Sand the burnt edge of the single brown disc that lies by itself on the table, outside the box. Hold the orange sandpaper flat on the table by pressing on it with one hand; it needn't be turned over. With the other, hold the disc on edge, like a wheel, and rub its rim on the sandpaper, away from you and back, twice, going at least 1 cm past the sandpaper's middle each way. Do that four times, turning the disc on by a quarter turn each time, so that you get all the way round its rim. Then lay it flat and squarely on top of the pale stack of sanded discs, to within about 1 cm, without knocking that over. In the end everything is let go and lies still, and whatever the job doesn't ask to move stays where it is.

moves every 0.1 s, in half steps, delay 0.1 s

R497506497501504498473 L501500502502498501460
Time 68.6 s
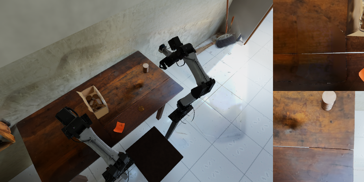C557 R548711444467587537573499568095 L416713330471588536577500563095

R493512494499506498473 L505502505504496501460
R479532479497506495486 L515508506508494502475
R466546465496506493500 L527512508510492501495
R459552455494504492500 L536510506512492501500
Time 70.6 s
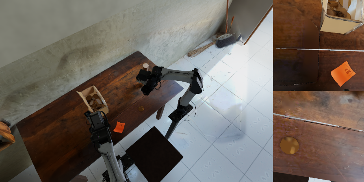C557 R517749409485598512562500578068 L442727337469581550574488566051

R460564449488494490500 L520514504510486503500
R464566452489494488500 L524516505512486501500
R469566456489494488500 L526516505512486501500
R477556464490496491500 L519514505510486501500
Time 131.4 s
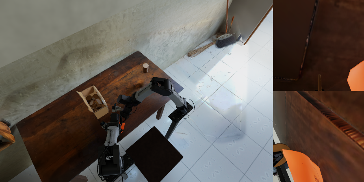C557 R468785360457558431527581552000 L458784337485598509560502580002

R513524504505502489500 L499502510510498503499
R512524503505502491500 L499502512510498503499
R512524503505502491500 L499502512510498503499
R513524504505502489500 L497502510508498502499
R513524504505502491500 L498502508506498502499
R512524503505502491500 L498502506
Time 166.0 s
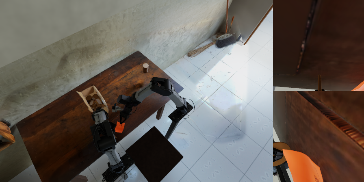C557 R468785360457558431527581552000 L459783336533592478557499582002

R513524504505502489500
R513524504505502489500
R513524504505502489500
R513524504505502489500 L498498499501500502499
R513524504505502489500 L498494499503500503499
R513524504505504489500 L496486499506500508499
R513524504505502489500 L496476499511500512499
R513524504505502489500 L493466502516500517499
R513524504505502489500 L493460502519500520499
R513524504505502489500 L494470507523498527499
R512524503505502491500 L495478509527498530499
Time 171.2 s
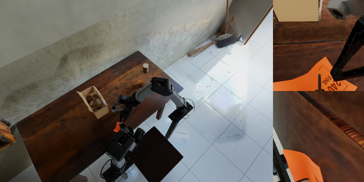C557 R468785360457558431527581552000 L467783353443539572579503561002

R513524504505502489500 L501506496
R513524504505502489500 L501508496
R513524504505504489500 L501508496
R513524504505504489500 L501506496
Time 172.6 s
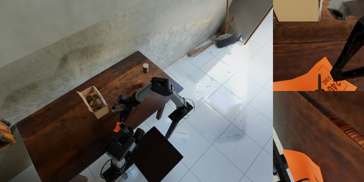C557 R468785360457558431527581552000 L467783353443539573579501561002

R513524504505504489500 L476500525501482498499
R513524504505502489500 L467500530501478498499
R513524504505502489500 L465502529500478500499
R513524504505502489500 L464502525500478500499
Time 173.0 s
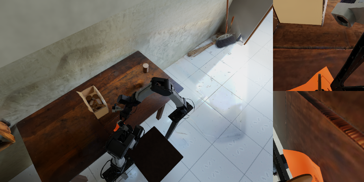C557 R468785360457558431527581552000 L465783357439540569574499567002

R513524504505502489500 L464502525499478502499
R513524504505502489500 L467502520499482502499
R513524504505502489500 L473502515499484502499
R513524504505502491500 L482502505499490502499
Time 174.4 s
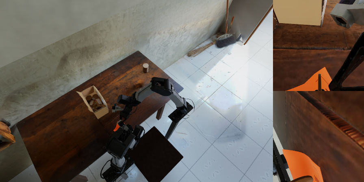C557 R468785360457558431527581552000 L466783356441539571576498565002

R513524504505504489500 L515508469492514506499
R513524504505504489500 L503504482495506505499
R513524504505502489500 L492500492498498501499
R513524504505502489500 L477500506498488501499
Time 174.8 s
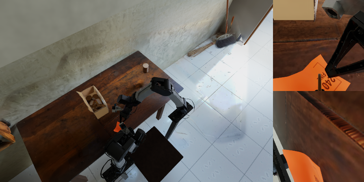C557 R468785360457558431527581552000 L469783353446539575581499559002

R513524504505502489500 L466500517498480501499
R513524504505504489500 L459500528499474502499
R513524504505502489500 L454502531499472504499
R513524504505502489500 L453502526499474504499
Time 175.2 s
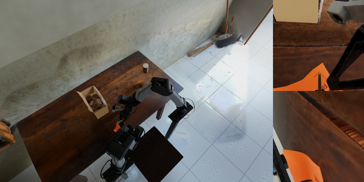C557 R468785360457558431527581552000 L466783357441540570576497565002

R513524504505504491500 L454502524499474504499
R513524504505502491500 L462504518499480504499
R513524504505502489500 L468504512499482504499
R513524504505502489500 L477504502496488505499
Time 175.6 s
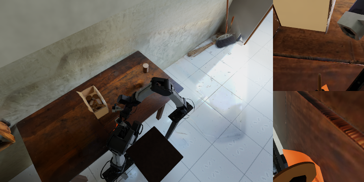C557 R468785360457558431527581552000 L461783362435540564569496572002

R513524504505502489500 L480504498496490505499
R513524504505504489500 L488504490495494505499
R513524504505504489500 L494504486494498507499
R513524504505502489500 L503506476494504507499
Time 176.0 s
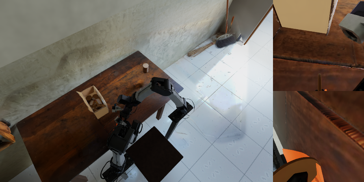C557 R468785360457558431527581552000 L461783363434540563568496573002

R513524504505502489500 L512506466492510508499
R513524504505502489500 L521506454492516508499
R513524504505502489500 L527508449489520509499
R513524504505504489500 L529510450489522509499
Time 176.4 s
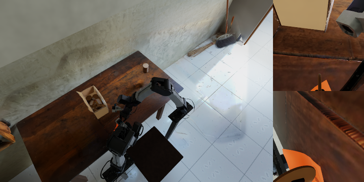C557 R468785360457558431527581552000 L463783360437539567572496569002

R513524504505504489500 L526510453490522507499
R513524504505502489500 L515508461492516508499
R513524504505502489500 L511508468492512506499
R513524504505504489500 L502500480497506503499
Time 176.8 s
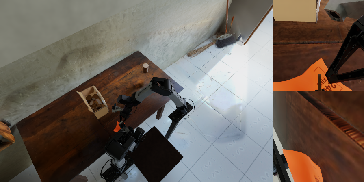C557 R468785360457558431527581552000 L468783354445539574580498561002

R513524504505504489500 L498490485500502500499
R513524504505504489500 L495476488508500494499
R513524504505502489500 L493462490515498492499
R513524504505502489500 L485454487522492489499
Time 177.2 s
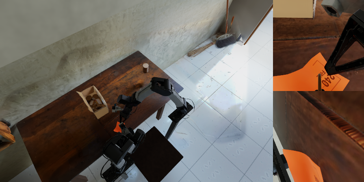C557 R468785360457558431527581552000 L470783352450542575582497557002

R513524504505502489500 L479448488528484489499
R513524504505504489500 L466450482530474490499
R513524504505504489500 L455454475529466492499
R513524504505502489500 L447458468529460492499
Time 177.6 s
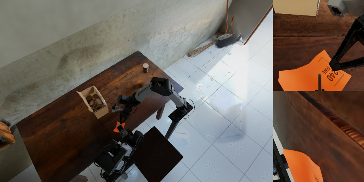C557 R468785360457558431527581552000 L468781349452545576581488558002

R513524504505504489500 L441458465529456494499
R513524504505504489500 L439456464530456496499
R513524504505504489500 L439452466532456499499
R513524504505502489500 L442448471534458499499
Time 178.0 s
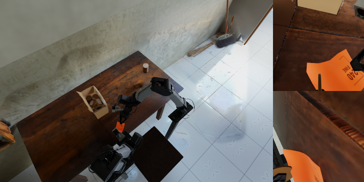C557 R468785360457558431527581552000 L463781343447548570571481567002

R513524504505504489500 L444444476535458500499
R513524504505504489500 L452450484529464508499
R513524504505504489500 L462456495521472514499
R513524504505502489500 L473464507512480524499
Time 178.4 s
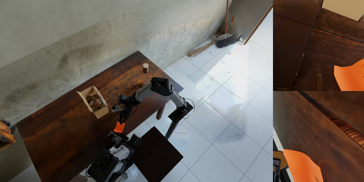C557 R468785360457558431527581552000 L458782337440549563560476576002

R513524504505502489500 L481468515506486529499
R513524504505504489500 L486472519506490531499
R513524504505504489500 L490474520504492528499
R513524504505502489500 L492476514507494519499
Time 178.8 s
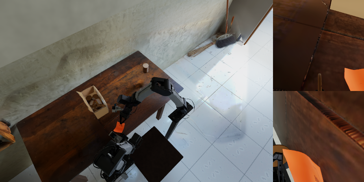C557 R468785360457558431527581552000 L456783337432547557559489580002

R513524504505502489500 L492482512506496516499
R513524504505502489500 L493488509504496514499
R513524504505504489500 L493494509499496516499
R513524504505504489500 L496498507498498514499
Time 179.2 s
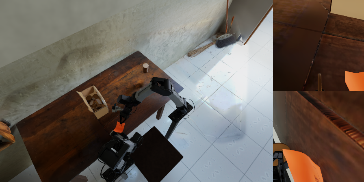C557 R468785360457558431527581552000 L455783338428543555559496581002

R513524504505502489500 L496500505499498510499
R513524504505504489500 L499502504
R513524504505504489500
R513524504505504489500
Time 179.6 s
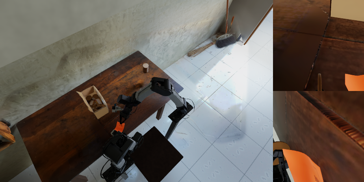C557 R468785360457558431527581552000 L455783338425539554559502581002

R513524504505504489500
R513524504505502489500
R513524504505504489500
R513524504505504489500
R513524504505502489500
R513524504505504489500
R513524504505504489500
R513524504505504489500
R513524504505504489500
R513524504505502489500
R513524504505502489500
R513524504505504489500 L501502502501498496526
R513524504505504489500 L501502502501498496526
R513524504505502489500 L499494504504498499518
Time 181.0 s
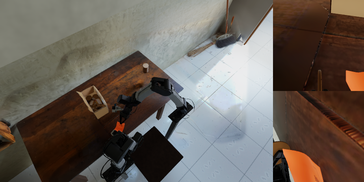C557 R468785360457558431527581552000 L455785338427543552559503581018

R513524504505502489500 L495478509510498507500
R513524504505504489500 L495476511512498508500
R513524504505502489500 L495478511512498508500
R513524504505504489500 L497478510510500507500
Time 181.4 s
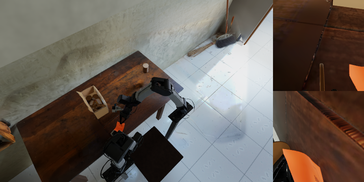C557 R468785360457558431527581552000 L455786337427545551559503581027

R513524504505504489500 L497478510510500507500
R513524504505504489500 L500482508509500507500
R513524504505502489500 L500488506505500504500
R513524504505502489500 L503498505498502501500
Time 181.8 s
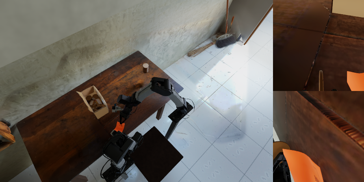C557 R468785360457558431527581552000 L455784338426541553558501581027

R513524504505502489500 L504506501490502497500
R513524504505504489500 L506510500484504491500
R513524504505504489500 L509514498477504485500
R513524504505502489500 L512520495469506477500
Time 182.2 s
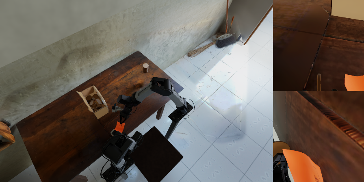C557 R468785360457558431527581552000 L455783339426542552558501581027

R513524504505502489500 L513524491464508471500
R513524504505504489500 L513526489460508466500
R513524504505504489500 L518526488459510461500
R513524504505504489500 L520526489459510459500
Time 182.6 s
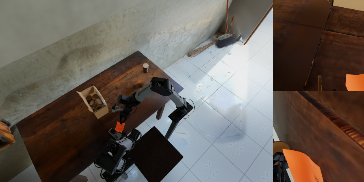C557 R468785360457558431527581552000 L454783338432555547557501582027

R513524504505504489500 L524526490460512458500
R513524504505502489500 L526524491463512456500
R513524504505502489500 L527522491463514454500
R513524504505502489500 L531518494465514455500
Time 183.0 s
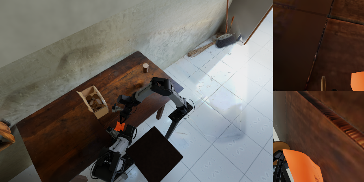C557 R468785360457558431527581552000 L454784337442573538557502582027

R513524504505504489500 L533514495467514453500
R513524504505504489500 L534512497469514454500
R513524504505504489500 L532512497472514453500
R513524504505502489500 L532510497474514453500
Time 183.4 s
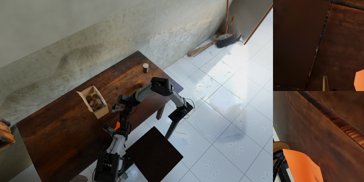C557 R468785360457558431527581552000 L455784336457586527556503583027

R513524504505504489500 L532508497474514453500
R513524504505504489500 L534508497472514451500
R513524504505504489500 L534506499474512451500
R513524504505504489500 L534504497474512451500
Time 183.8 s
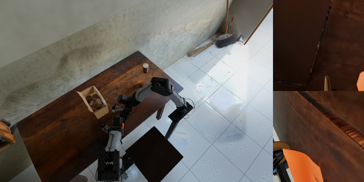C557 R468785360457558431527581552000 L455784336473595515556503583027

R513524504505504489500 L534504497476512452500
R513524504505502489500 L532502497476510452500
R513524504505504489500 L532500497479510450500
R513524504505504489500 L530498496479510450500
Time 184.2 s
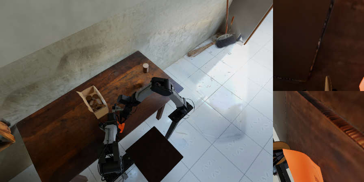C557 R468785360457558431527581552000 L456784335490599503556503583027

R513524504505504489500 L530498496479508450500
R513524504505502489500 L532496497479508450500
R513524504505502489500 L532496497479508450500
R513524504505504489500 L530494498481506451500
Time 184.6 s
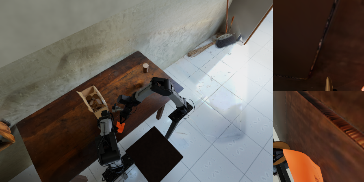C557 R468785360457558431527581552000 L456783335508599490557503582027

R513524504505504489500 L528494497480504453500
R513524504505502489500 L525496499485502458500
R513524504505504489500 L525496501488502463500
R513524504505504489500 L522498502492500471500
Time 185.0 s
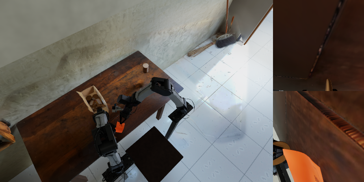C557 R468785360457558431527581552000 L455783335522595480557504582027

R513524504505504489500 L519498505496500476500
R513524504505502489500 L519498505499500481500
R513524504505504489500 L520498504501500484500
R513524504505502489500 L522498504501500484500
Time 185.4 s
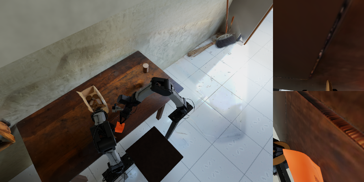C557 R468785360457558431527581552000 L455783335527594477557503582027

R513524504505502489500 L522498504501498484500
R513524504505504489500 L522498504501498484500
R513524504505504489500 L522498504501498484500
R513524504505502489500 L518498503502498486500
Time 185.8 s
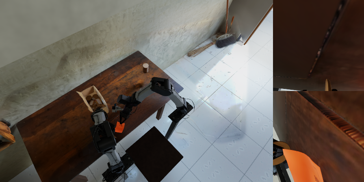C557 R468785360457558431527581552000 L456783335529593477557502582027

R513524504505504489500 L514498502501500490500
R513524504505504489500 L508498502
R513524504505504489500 L504500501
R513524504505504489500
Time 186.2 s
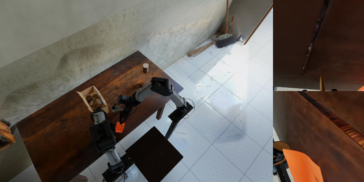C557 R468785360457558431527581552000 L458783335534592478557499582027

R513524504505504489500
R513524504505502489500
R513524504505504489500
R513524504505504489500 L498500499499500502473
R513524504505502489500 L498500499499500502473
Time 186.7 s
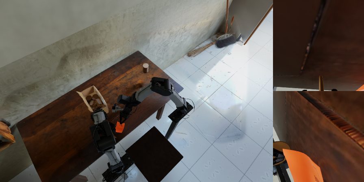C557 R468785360457558431527581552000 L458783336534591478557499582018

R513524504505504489500 L498500499499500502491
R513524504505504489500
R513524504505504489500
R513524504505504489500
R513524504505504489500
R513524504505504489500
R513524504505504489500
R513524504505504489500
R513524504505502489500 L500498500501500502499
R513524504505502489500 L498494499503500505499
R513524504505504489500 L498484499506500508499
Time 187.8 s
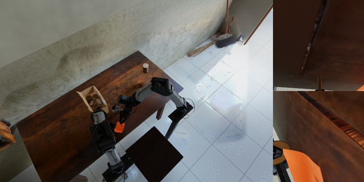C557 R468785360457558431527581552000 L458783335534591478557499582002

R513524504505502489500 L496476501511498512499
R513524504505504489500 L495466503517498515499
R513524504505504489500 L498462501518498518499
R513524504505504489500 L498470508523498523499
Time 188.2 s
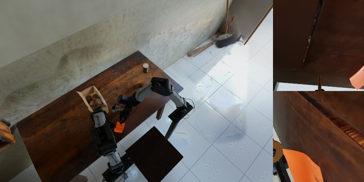C557 R468785360457558431527581552000 L456779337529594483557497582002

R513524504505504489500 L497480512526498526499
R513524504505504489500 L495488517533498532499
R513524504505502489500 L490494526540496536499
R513524504505504489500 L489496530545496538499
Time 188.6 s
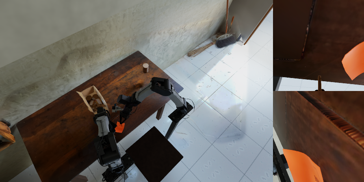C557 R468785360457558431527581552000 L457775337517598494559495581002

R513524504505504489500 L489494532547496538499
R513524504505504489500 L488494536547496538499
R513524504505502489500 L487492538547496540499
R513524504505504489500 L487490540547494540499
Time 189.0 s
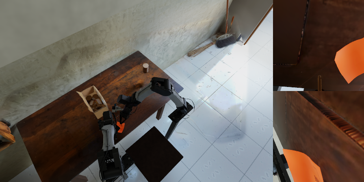C557 R468785360457558431527581552000 L458775337500599513562490578002

R513524504505504489500 L487486540549494541499
R513524504505504489500 L485482539551492539499
R513524504505502489500 L484480541553490540499
R513524504505502489500 L489476547556490539499
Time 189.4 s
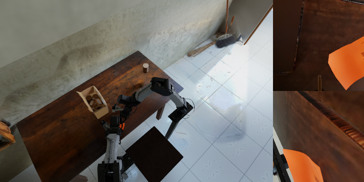C557 R468785360457558431527581552000 L459775339483594530566488574002

R513524504505504489500 L493474554558490537499
R513524504505504489500 L498470558561490536499
R513524504505502489500 L502466559563490534499
R513524504505502489500 L508460560564490533499
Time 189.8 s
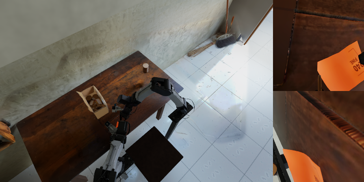C557 R468785360457558431527581552000 L461776342468582548570486570002

R513524504505504489500 L510456559566490531499
R513524504505502489500 L513454558567490529499
R513524504505502489500 L514454554567490527499
R513524504505504489500 L516456548566490525499
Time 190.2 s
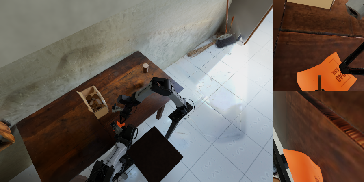C557 R468785360457558431527581552000 L465775348458563565576485564002

R513524504505504489500 L519456545564492524499
R513524504505504489500 L515472533550494522499
R513524504505502489500 L510488524533496522499
R513524504505502489500 L502498515518498516499
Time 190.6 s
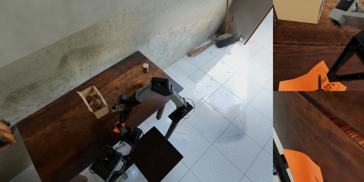C557 R468785360457558431527581552000 L468776352450544575579487560002

R513524504505504489500 L499504510509498513499
R513524504505504489500 L496506505504498509499
R513524504505504489500 L497500503504498507499
R513524504505504489500 L499500504505498505499
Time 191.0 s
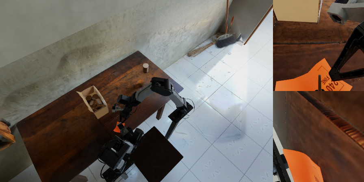C557 R468785360457558431527581552000 L468781352447542574580495560002

R513524504505502489500 L502498507505498505499
R513524504505502489500 L502502507503498505499
R513524504505504489500 L504498509
R513524504505504489500 L502502507501500502499
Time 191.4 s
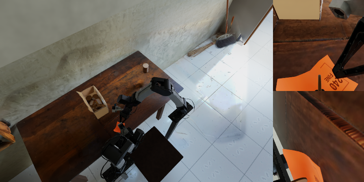C557 R468785360457558431527581552000 L467782352445541573580500560002

R513524504505502489500 L503508505499500502499
R513524504505504489500 L503508505
R513524504505504489500 L503510503498502501499
R513524504505504489500 L504512501
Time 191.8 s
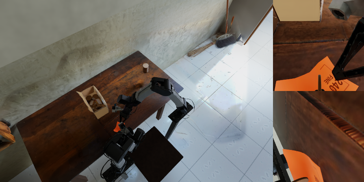C557 R468785360457558431527581552000 L467782353443540572579502561002

R513524504505504489500 L506512502
R513524504505502489500 L506512502497504497499
R513524504505502489500 L506510502497504497499
R513524504505504489500 L506510502497506497499
